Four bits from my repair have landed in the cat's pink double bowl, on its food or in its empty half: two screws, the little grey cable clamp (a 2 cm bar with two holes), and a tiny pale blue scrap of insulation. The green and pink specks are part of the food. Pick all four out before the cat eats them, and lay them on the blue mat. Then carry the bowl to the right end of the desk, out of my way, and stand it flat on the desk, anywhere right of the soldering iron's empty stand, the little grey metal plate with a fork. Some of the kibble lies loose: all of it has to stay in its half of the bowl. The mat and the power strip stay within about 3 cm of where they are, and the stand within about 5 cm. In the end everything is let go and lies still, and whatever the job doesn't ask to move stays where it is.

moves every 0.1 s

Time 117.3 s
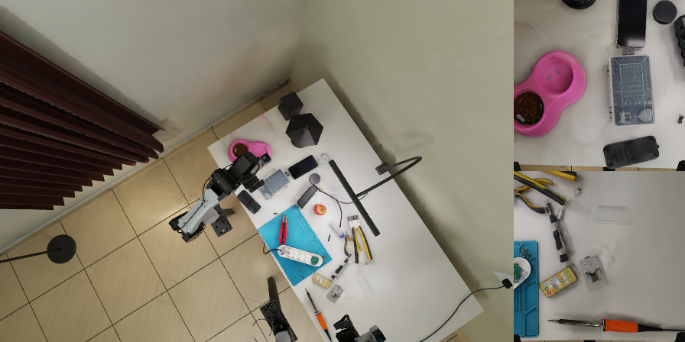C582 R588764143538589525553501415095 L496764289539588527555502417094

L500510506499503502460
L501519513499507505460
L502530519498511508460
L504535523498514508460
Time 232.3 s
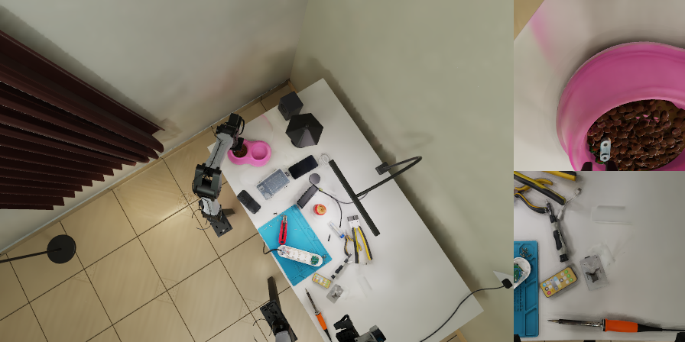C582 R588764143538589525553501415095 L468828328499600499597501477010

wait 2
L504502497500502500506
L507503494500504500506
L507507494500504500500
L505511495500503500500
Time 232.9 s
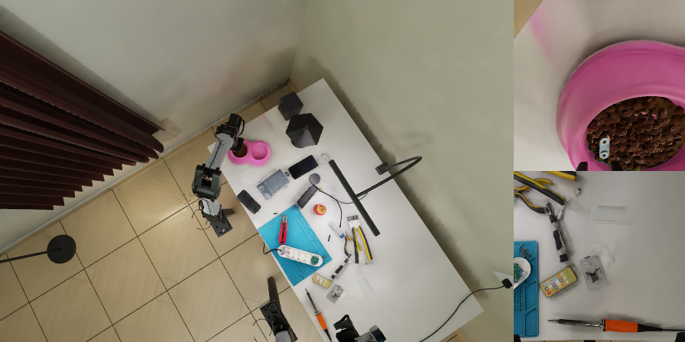C582 R588764143538589525553501415095 L468827327499600500597501476015

L504515495
L504516496
L504516496
L504517496
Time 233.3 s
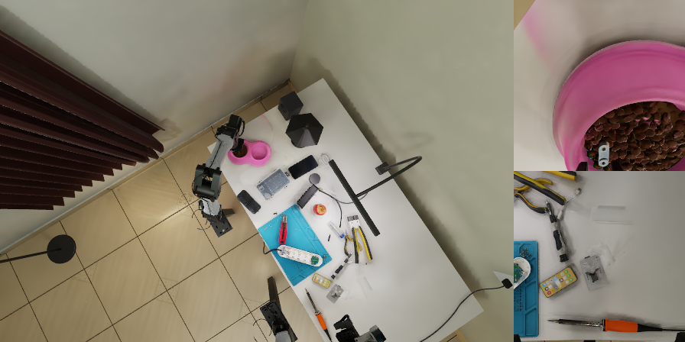C582 R588764143538589525553501415095 L468829327499600501597501476015

L504518495
L504518495
L504516495498502501500
L504514495497502501500
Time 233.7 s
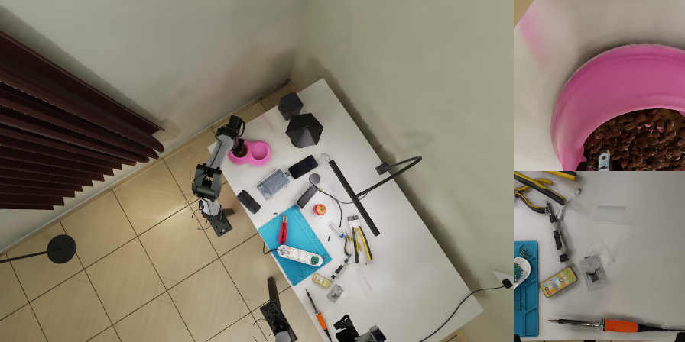C582 R588764143538589525553501415095 L468831327499600502597501476015

L503513494497502501500
L503513494497502501500
L503514494497502501500
L503513494497502501500
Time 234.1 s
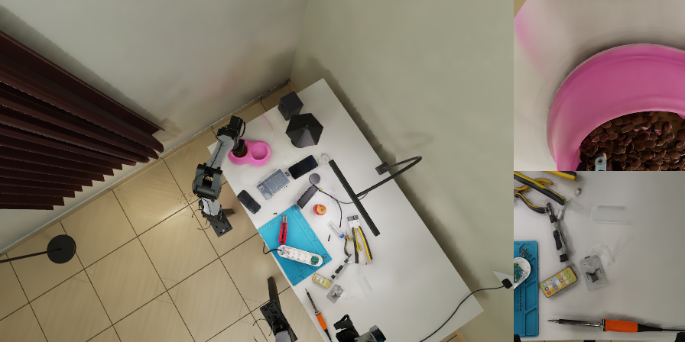C582 R588764143538589525553501415095 L469832327499600501597501475015

L501510495497501501500
L500506498
L500502499
L500502499
L500502500
L499502500
L500502500
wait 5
L500501500500500500495
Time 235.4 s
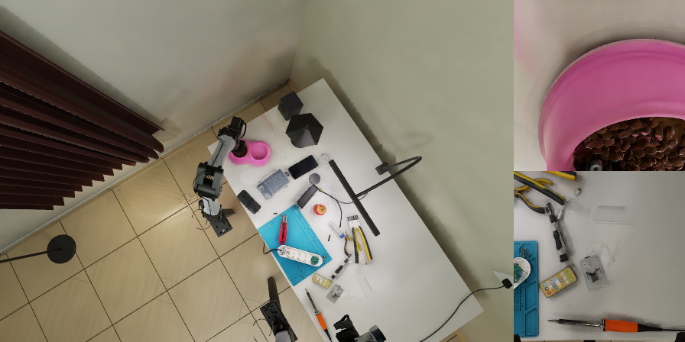C582 R588764143538589525553501415095 L469833326499600499597501474014

L500501500500500500495
L499501500500500500495
L498501500500499500495
L497501500500499501495
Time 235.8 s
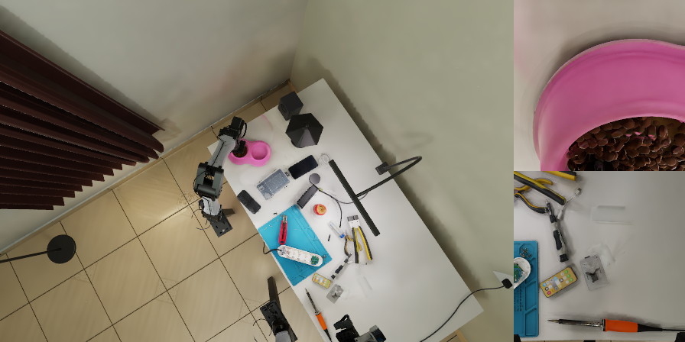C582 R588764143538589525553501415095 L470833326499600499596500473006

L497501500500499501495
L498501500500500501495
L498501500500500501495
L498501500500500501508
L498501500
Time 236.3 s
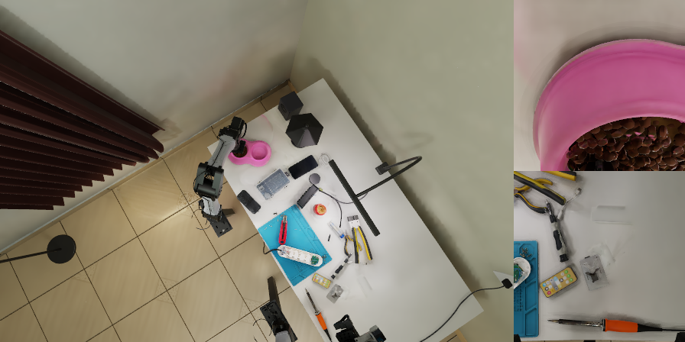C582 R588764143538589525553501415095 L470833326499600499596500473006

L498501500
L498501500
L498501500
L498501500
hold
L499495500
L500488500
L501476499
L502464501
L507452498
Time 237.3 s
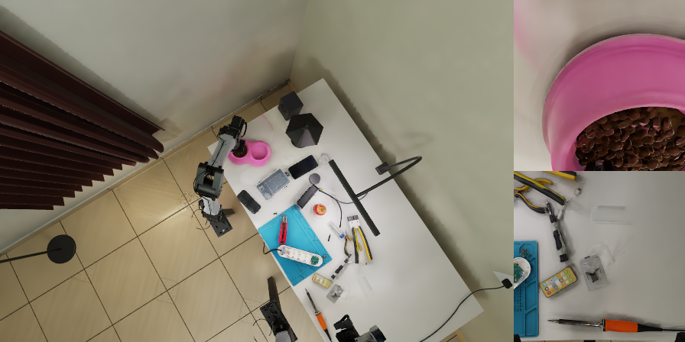C582 R588764143538589525553501415095 L469832326497600498596502473006

L511445495
L517444485
L520442478502500497500
L524447471503501497500
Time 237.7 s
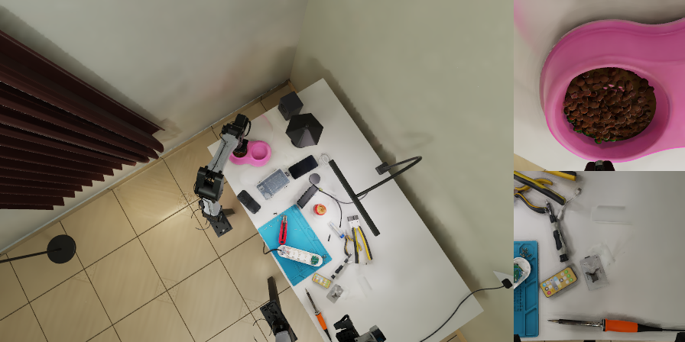C582 R588764143538589525553501415095 L473821323495600497596503471006

L526454467503502496500
L527464463502502496500
L526473460502501496500
L526481457501501497500
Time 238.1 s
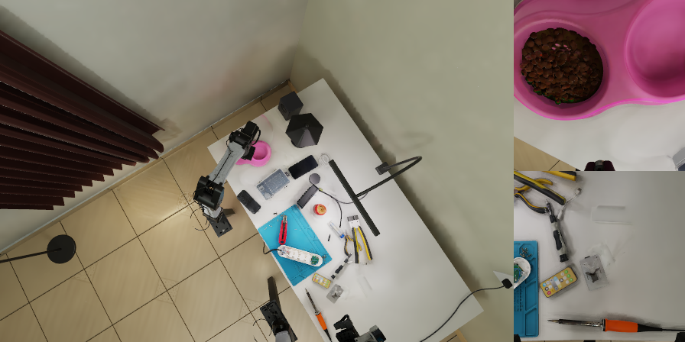C582 R588764143538589525553501415095 L481814313495600498594504465006

L526483457501501497500
L527483460502500496500
L525483461502500495500
L525483461502499495500
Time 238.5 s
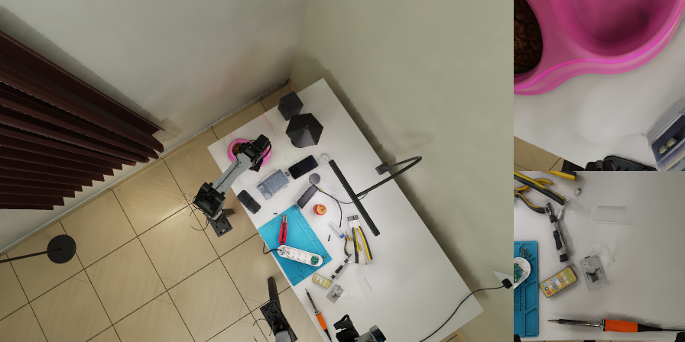C582 R588764143538589525553501415095 L490814301494600498591505460006

L526484462502499495500
L527484462502499495500
L526485461502499495500
L526485461502499494500
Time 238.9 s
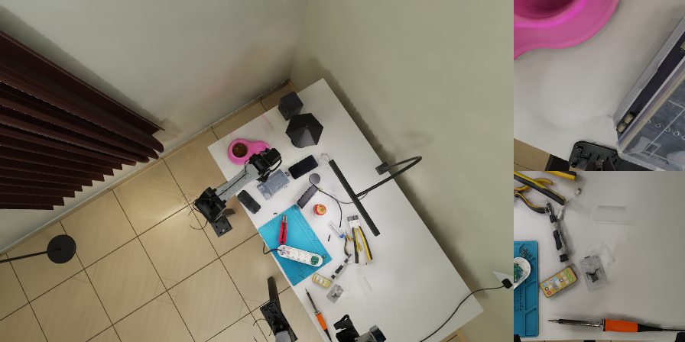C582 R588764143538589525553501415095 L498814289493600499589506455006

L525485462502499494500
L526485463502499494500
L526485463501499494500
L526486462501499494500
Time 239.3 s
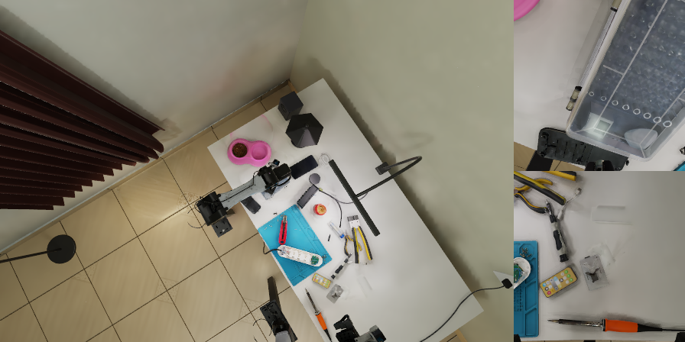C582 R588764143538589525553501415095 L506814277493600500587506451006

L526486463500499494500
L527486463500498494500
L529486464500498494500
L531486464499499494500
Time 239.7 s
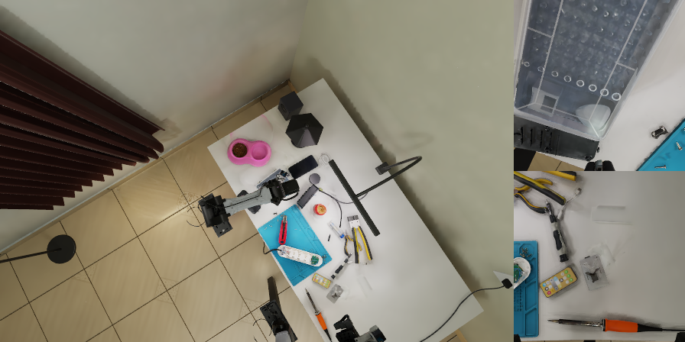C582 R588764143538589525553501415095 L513815266494600502585506447006

L531486464499499494500
L530486464499499495500
L530486463498499495500
L529486462498499495500
